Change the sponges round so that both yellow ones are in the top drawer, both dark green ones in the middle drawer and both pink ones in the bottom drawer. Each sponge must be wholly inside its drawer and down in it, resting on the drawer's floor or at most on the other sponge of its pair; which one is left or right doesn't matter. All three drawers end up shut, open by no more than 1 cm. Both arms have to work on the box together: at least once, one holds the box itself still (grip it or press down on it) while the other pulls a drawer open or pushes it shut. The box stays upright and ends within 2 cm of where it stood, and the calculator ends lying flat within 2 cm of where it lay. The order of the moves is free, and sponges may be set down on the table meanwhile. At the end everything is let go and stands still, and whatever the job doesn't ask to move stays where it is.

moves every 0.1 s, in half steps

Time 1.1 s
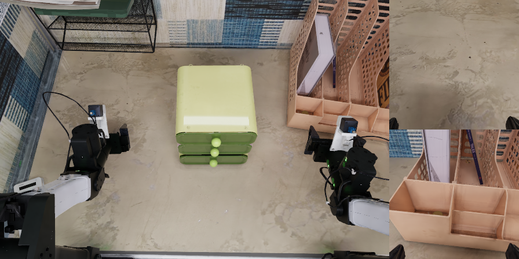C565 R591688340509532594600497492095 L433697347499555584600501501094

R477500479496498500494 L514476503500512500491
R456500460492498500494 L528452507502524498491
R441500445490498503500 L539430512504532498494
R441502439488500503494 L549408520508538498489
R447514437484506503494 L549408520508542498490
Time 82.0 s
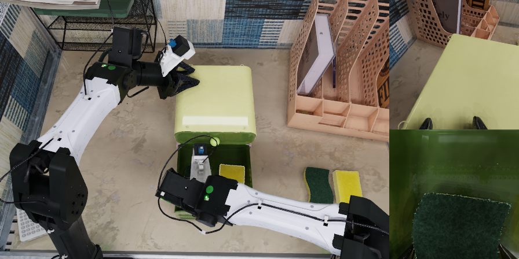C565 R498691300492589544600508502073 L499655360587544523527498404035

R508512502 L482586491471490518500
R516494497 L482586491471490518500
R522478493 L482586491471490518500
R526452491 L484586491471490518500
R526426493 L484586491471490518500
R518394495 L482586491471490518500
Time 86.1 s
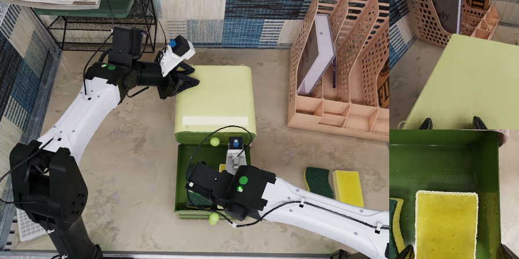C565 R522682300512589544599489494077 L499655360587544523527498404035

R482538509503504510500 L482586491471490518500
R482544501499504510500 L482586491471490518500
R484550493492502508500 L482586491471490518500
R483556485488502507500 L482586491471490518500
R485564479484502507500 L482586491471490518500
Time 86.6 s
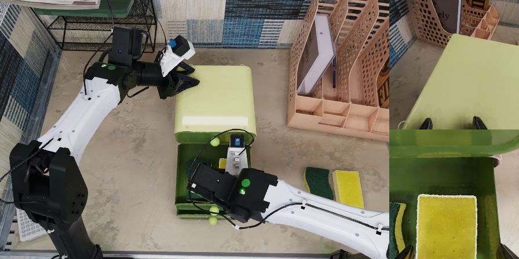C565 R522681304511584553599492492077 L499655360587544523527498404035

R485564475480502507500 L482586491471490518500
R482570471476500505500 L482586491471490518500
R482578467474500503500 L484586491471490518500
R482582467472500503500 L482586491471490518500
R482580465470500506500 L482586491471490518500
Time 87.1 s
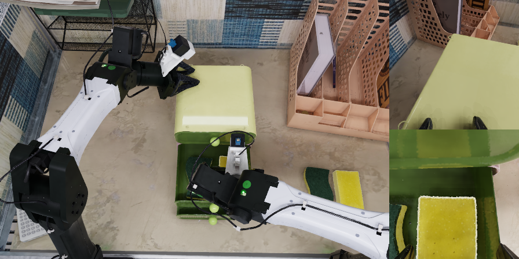C565 R522681305511582556599492492077 L499655360587544523527498404035

R482580461468500506500 L482586491471490518500
R482580459468500506500 L482586491471490518500
R482580459466500506500 L482586491471490518500
R482580457466500506500 L482586491471490518500
R482580457464500506500 L482586491471490518500
R482580457464500506500 L484586491471490518500
R482580457464500506500 L482586491471490518500
R486570453464500506500 L482586491471490518500
R487558451464500506500 L482586491471490518500
R489546448464500506500 L484586491471490518500
R491536446466500506500 L482586491471490518500
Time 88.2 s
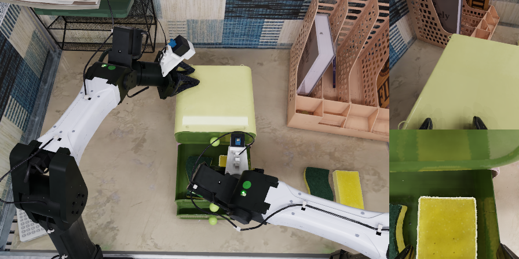C565 R522681306511582557599493492077 L499655360587544523527498404035

R491522444466500506500 L482586491471490518500
R495508446468502506500 L482586491471490518500
R492486456472502503500 L484586491471490518500
R490462466478502503500 L482586491471490518500
R483442481486500503500 L482586491471490518500
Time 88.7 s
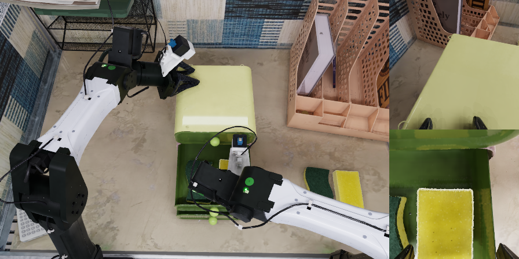C565 R522678301510587547599493492077 L499655360587544523527498404035

R475432489490500505500 L482586491471490518500
R483458489490500501500 L482586491471490518500
R489488487490500499500 L482586491471490518500
R493512484490500497500 L482586491471490518500
R491514486492500498500 L482586491471490518500
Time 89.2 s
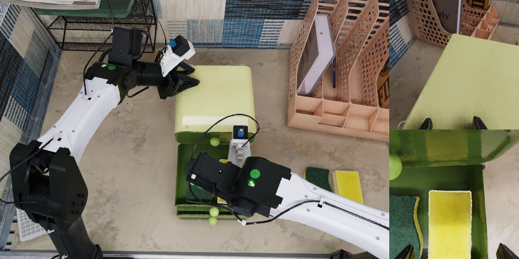C565 R521669301509588547600494492077 L499655360587544523527498404035

R487512489492500500500 L483586489471490518500
R486512491494500500500 L482586491471490518500
R486512491494500500500 L482586491471490518500
R484510491494500502500 L482586491471490518500
R484510491494500502500 L482586491471490518500
R484510491494500502500 L482586491471490518500
R484510491494500502500 L482586491471490518500
R484510491494500502500 L483586489471490518500
R484510491494500502500 L482586491471490518500
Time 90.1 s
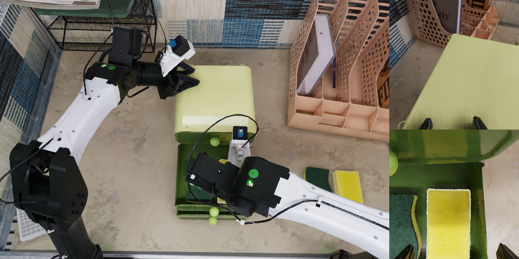C565 R522670301510588546599493492077 L499655360587544523527498404035

R486508493 L482586491471490518500
R488500495 L482586491471490518500
R492496498 L484586491471490518500
R494494500 L482586491471490518500
R494496500 L482586491471490518500
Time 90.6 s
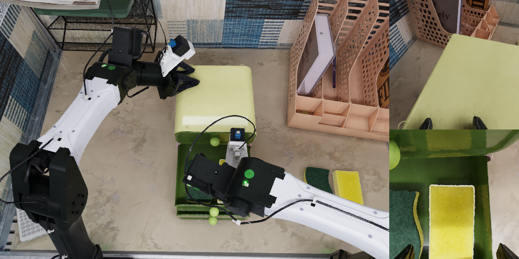C565 R520671300509589544599494492077 L499655360587544523527498404035

R494496500 L482586491471490518500
R494496500 L482586491471490518500
R496496500 L482586491471490518500
R496496500 L482586491471490518500
R496498500 L482586491471490518500
R496498500 L481586489471490518500
R496498500 L482586491471490518500
R489520515 L484586491471490518500
R481542529 L482586491471490518500
R483552527 L482586491471490518500
R491556518 L482586491471490518500
R503550510 L482586491471490518500
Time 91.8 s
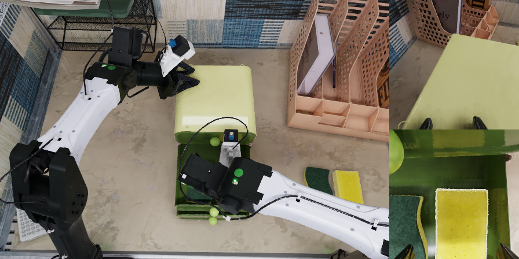C565 R518677302509590543599493492077 L499655360587544523527498404035

R504544508 L482586491471490518500
R504540508 L482586491471490518500
R507536510 L482586491471490518500
R506536508 L483586489471490518500
R506534508 L482586491471490518500
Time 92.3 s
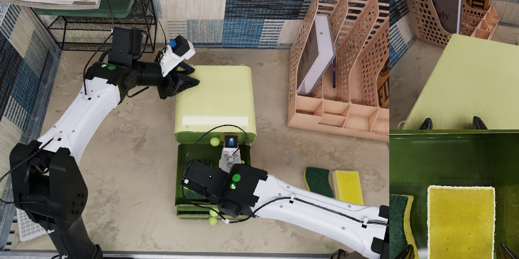C565 R519685301510590543599493492077 L499655360587544523527498404035

R504524508 L482586491471490518500
R502522508 L482586491471490518500
R504522508 L482586491471490518500
R506526506 L482586491471490518500
R508528506 L484586491471490518500
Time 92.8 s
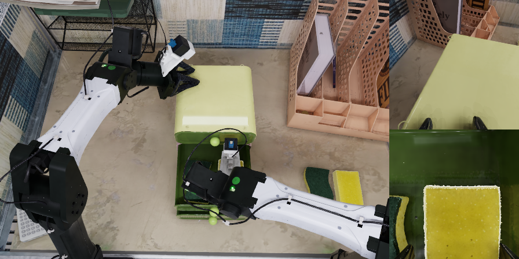C565 R519688301509590544600494492077 L499655360587544523527498404035

R508528506 L484586491471490518500
R508526506 L482586491471490518500
R508520506 L482586491471490518500
R506514506 L482586491471490518500
R508512506 L482586491471490518500
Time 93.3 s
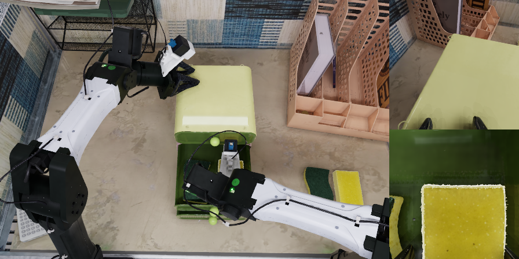C565 R518690301508590544600495492077 L499655360587544523527498404035

R508512506 L483586489471490518500
R508512506 L482586491471490518500
R508512506 L482586491471490518500
R510512505 L481586489471490518500
R508512506 L482586491471490518500
R508512504 L482586491471490518500
R506510502 L482586491471490518500
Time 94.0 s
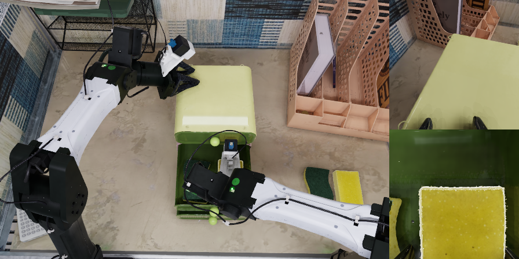C565 R519691302508590544600495492077 L499655360587544523527498404035

R508508502 L482586491471490518500
R508508502 L482586491471490518500
R508508502 L482586491471490518500
R508508502 L482586491471490518500
R508508502 L482586491471490518500
R508508502 L482586491471490518500
R506506502 L483586489471490518500
L482586491471490518500
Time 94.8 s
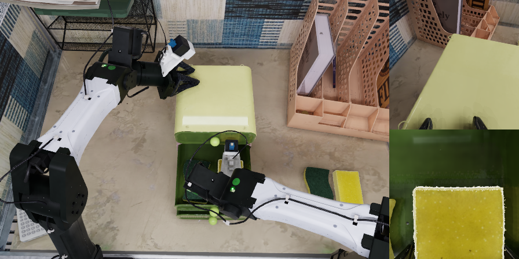C565 R519692302509590544600494492077 L499655360587544523527498404035

L482586491471490518500
L482586491471490518500
L482586491471490518500
R502500500500500500495 L482586491471490518500
R502500500500500500495 L482586491471490518500
R502500500500500500490 L482586491471490518500
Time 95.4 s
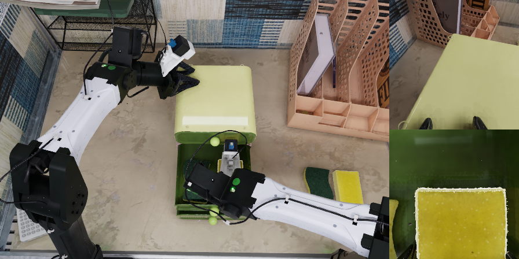C565 R519692302508589544600495493072 L499655360587544523527498404035

R502500500500500500490 L482586491471490518500
R502498498500500498490 L482586491471490518500
R504498498500500498490 L482586491471490518500
R504498498500500498490 L482586491471490518500
R504498498500500498490 L482586491471490518500
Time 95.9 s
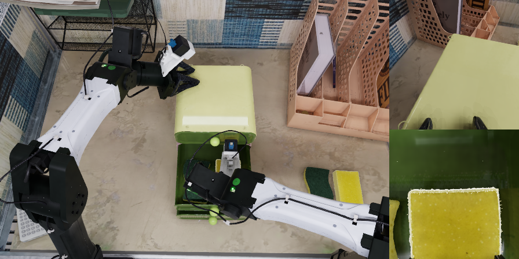C565 R519692303508589544600495493056 L499655360587544523527498404035

R504498498500500498490 L483586489471490518500
R504498498500500498495 L484586491471490518500
R504498498500500498495 L482586491471490518500
R505486482500500498495 L482586491471490518500
R506474466500500498505 L482586491471490518500
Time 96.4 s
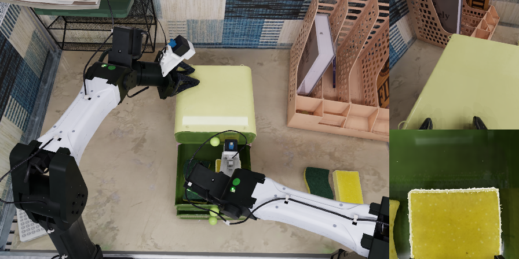C565 R519692302508589544600495493056 L499655360587544523527498404035

R510448463 L482586491471490518500
R510422465 L482586491471490518500
R507388480 L482586491471490518500
R501366490504504506500 L482586491471490518500
R520358493502502506500 L482586491471490518500
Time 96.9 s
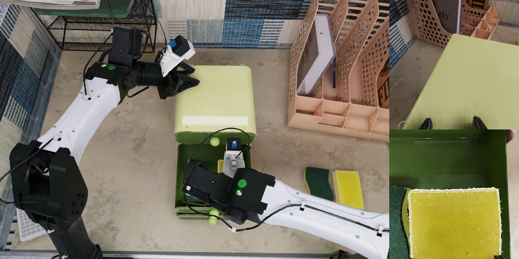C565 R519680298509590543600494493056 L499655360587544523527498404035

R544362492 L483586489471490518500
R578402490500498500500 L482586491471490518500
R596438491 L482586491471490518500
R602468493498496500500 L482586491471490518500
R598488493498492500500 L482586491471490518500
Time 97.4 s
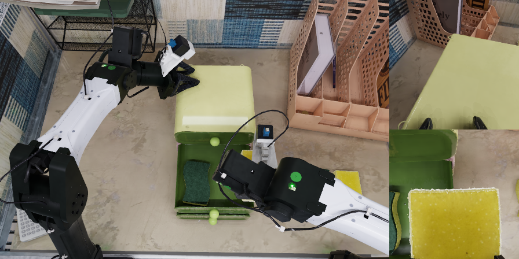C565 R532663298507589545600496492056 L499655360587544523527498404035

R588494495498490502500 L482586491471490518500
R582496498498490504500 L482586491471490518500
R572508500500488508500 L482586491471490518500
R564522505502488508500 L481586489471490518500
R556532505502486508500 L484586491471490518500
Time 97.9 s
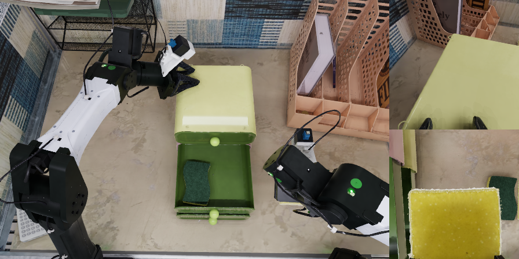C565 R554667296508591542600494494056 L499655360587544523527498404035

R533546512505486510500 L482586491471490518500
R515558517505488512500 L482586491471490518500
R501566520507488512500 L482586491471490518500
R489566525509490512500 L482586491471490518500
R479566529511492513500 L482586491471490518500
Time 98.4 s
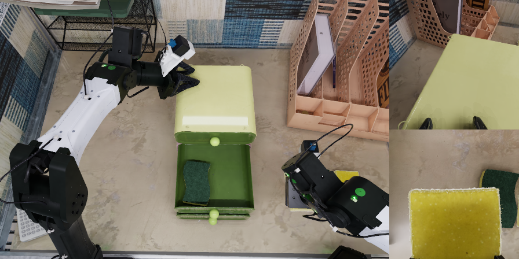C565 R562683296507592539600493497056 L499655360587544523527498404035

R474564531513494513500 L482586491471490518500
R472566533513496513500 L483586489471490518500
R472568535513496513500 L483586489471490518500
R472568537513498513500 L482586491471490518500
R472568535513498513500 L482586491471490518500
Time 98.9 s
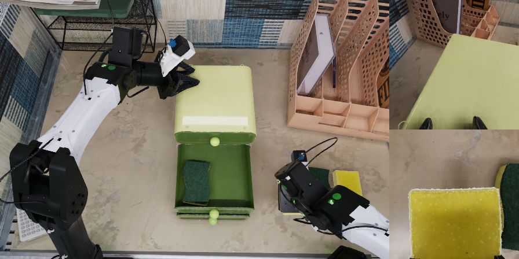C565 R562699296507592538600493499056 L499655360587544523527498404035

R472566535515498515500 L483586489471490518500
R472544533515498515500 L482586491471490518500
R474528531515500515500 L482586491471490518500
R471516530515500515500 L483586489471490518500
R475508525513500513529 L481586489471490518500
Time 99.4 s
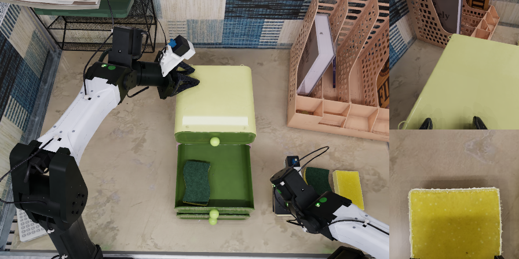C565 R562712298505592540600495499061 L499655360587544523527498404035

R481500519511500509529 L482586491471490518500
R481492519509500510519 L482586491471490518500
R485494513506500508500 L482586491471490518500
R487494511506500506500 L482586491471490518500
R487494511504500506500 L484586491471490518500
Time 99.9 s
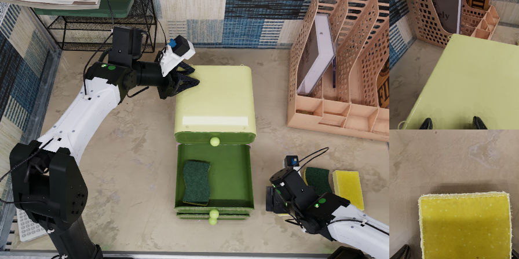C565 R561712299503591542600497499084 L499655360587544523527498404035

R488454509504500506500 L482586491471490518500
R490414509504500506500 L482586491471490518500
R513388513506500508500 L482586491471490518500
R535382518506502508500 L483586489471490518500
R569434508 L482586491471490518500
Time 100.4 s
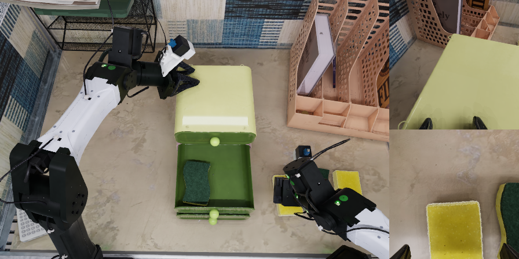C565 R563699302501589546600500497084 L499655360587544523527498404035

R576478500494498498500 L482586491471490518500
R566502499494492498500 L481586489471490518500
R534504498496488500500 L484586491471490518500
R520502503500486502500 L482586491471490518500
R516498509502488504500 L482586491471490518500
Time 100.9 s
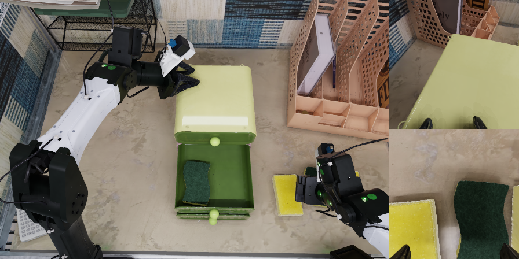C565 R578698301505591541600497494084 L499655360587544523527498404035

R521498513504492506500 L482586491471490518500
R517496515506494506500 L482586491471490518500
R509492518508492506500 L484586491471490518500
R505490520510492505500 L481586489471490518500
R505490520510494505500 L482586491471490518500
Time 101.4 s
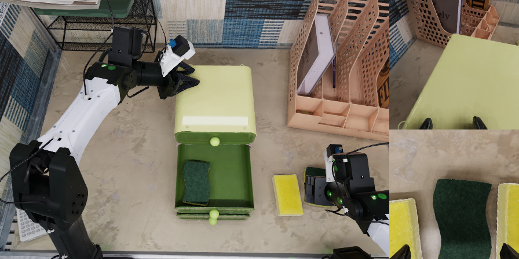C565 R583699301505592539600497493084 L499655360587544523527498404035

R505490520510494505500 L482586491471490518500
R507490520510494505500 L482586491471490518500
R503488522510494505500 L482586491471490518500
R497488520510494505500 L483586489471490518500
R491488518510494503500 L483586489471490518500
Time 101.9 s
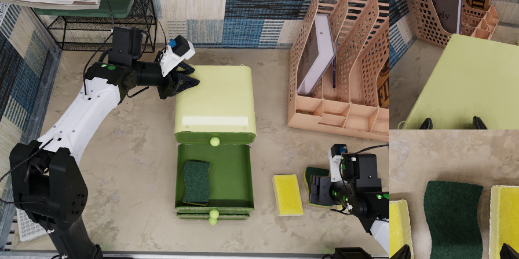C565 R586699301504592540600498494084 L499655360587544523527498404035

R491488518510496503500 L482586491471490518500
R491488518510498503500 L482586491471490518500
R491488518510498503500 L482586491471490518500
R493488516510498503500 L482586491471490518500
R493490516510498503500 L484586491471490518500
R493490516508498504500 L482586491471490518500
R491488518510498503500 L482586491471490518500
R493486518510498503500 L482586491471490518500
R493486518510498505500 L482586491471490518500
R493486518510498505500 L482586491471490518500
R491486518510498503500 L482586491471490518500
R491486518510498503500 L483586489471490518500
R493486518510498503500 L482586491471490518500
R493486518510498503500 L482586491471490518500
R493486518510498503500 L482586491471490518500
R491486518510498503500 L482586491471490518500
R493486518510498503500 L483586489471490518500
R493486518510498503500 L483586489471490518500
R493486518510498503500 L482586491471490518500
R491486518510498503500 L482586491471490518500
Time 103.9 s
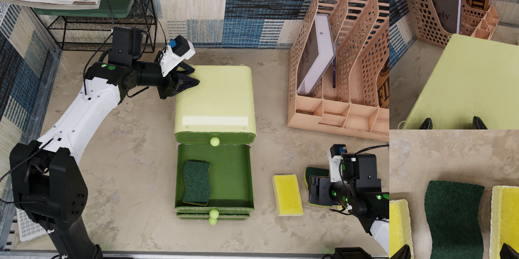C565 R586700301504592540600498495084 L499655360587544523527498404035

R493486518510498503500 L481586489471490518500
R495488516508500504500 L482586491471490518500
R495488514508500504500 L482586491471490518500
R493488514508498504500 L483586489471490518500
R493488514508498504500 L483586489471490518500
R493512520508502506506 L482586491471490518500
R493534526508506508506 L482586491471490518500
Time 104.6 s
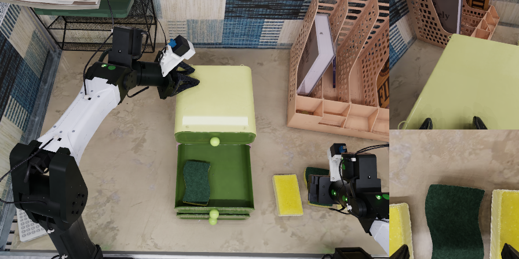C565 R586701302504591541600498495088 L499655360587544523527498404035

R493556524506506508500 L482586491471490518500
R493560526508506508500 L482586491471490518500
R493542526512504505500 L482586491471490518500
R493526528516504505500 L482586491471490518500
R496504530518502505495 L482586491471490518500
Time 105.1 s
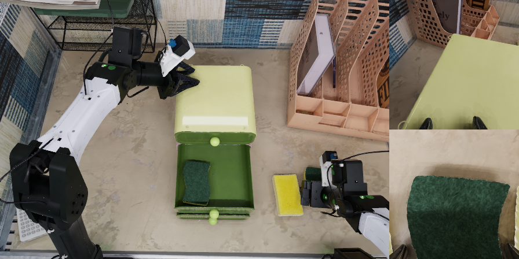C565 R585713301503593538600499494089 L499655360587544523527498404035

R500500500500500500500 L482586491471490518500
R500500500500500500504 L482586491471490518500
R502500494 L481586489471490518500
R502500494 L481586489471490518500
R500500494 L482586491471490518500
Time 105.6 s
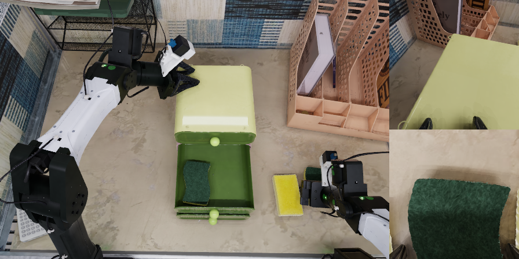C565 R585713302503592539600500493091 L499655360587544523527498404035

R500500494 L482586491471490518500
R500500494 L482586491471490518500
R502500494 L483586489471490518500
R500500494 L483586489471490518500
R500500494 L482586491471490518500
R500500494 L482586491471490518500
R502498500 L482586491471490518500
R502496508 L481586489471490518500
R502496508498500500495 L481586489471490518500
R502496508498500500495 L482586491471490518500
R502496508500500500490 L482586491471490518500
R502496508500500500490 L483586489471490518500
